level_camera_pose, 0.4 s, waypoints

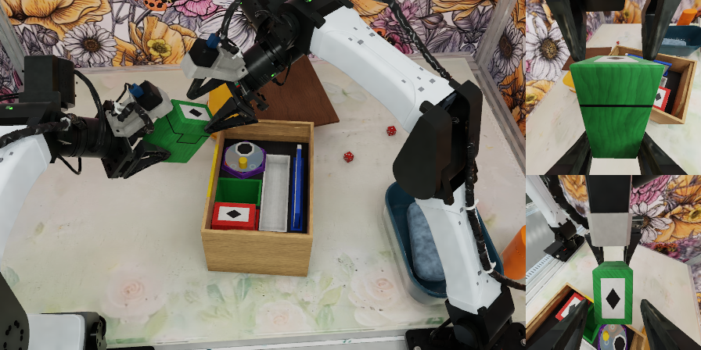R -94 536 547, -78 55 -28, -43 -16 89, 69. L -169 580 518, 67 59 45, 44 17 -88, 48. Camera 813, 0 79 61, 100 0 0
R476634387422555472457484589069 L458645379567559545544517412048

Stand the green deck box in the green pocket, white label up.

R473635385422556474458482589070 L458645379567559545544517412005
